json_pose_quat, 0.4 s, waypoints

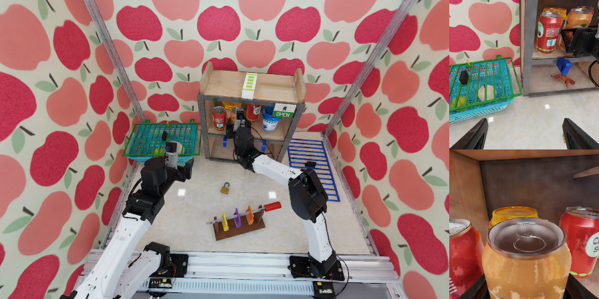R 554 12 278, 100 8 3, 8 -100 1, 67. L 318 230 284, 91 -23 -34, -25 -97 0, 78. Camera -94 55 867, 62 1 -78, 2 -100 0
{"right": {"position": [0.554, 0.012, 0.278], "rotation": [0.027, -0.696, -0.032, -0.716], "gripper": 0.067}, "left": {"position": [0.318, 0.230, 0.284], "rotation": [0.070, 0.812, -0.102, 0.571], "gripper": 0.078}}

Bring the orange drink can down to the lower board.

{"right": {"position": [0.555, 0.011, 0.276], "rotation": [0.026, -0.696, -0.031, -0.717], "gripper": 0.026}, "left": {"gripper": 0.079}}
